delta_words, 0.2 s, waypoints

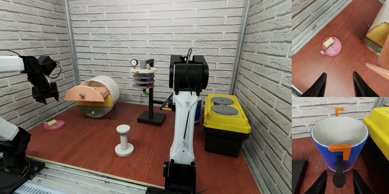R 219 336 793, 42 42 80, 89 0 -46, 45. L -480 274 750, -13 82 56, 90 -14 42, 49. Camera 462, 0 32 95, 100 0 0

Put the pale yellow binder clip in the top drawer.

R right 0 L left 11 down 7 away 6 tipnear 4 ccw 4 tipright 4 open 8
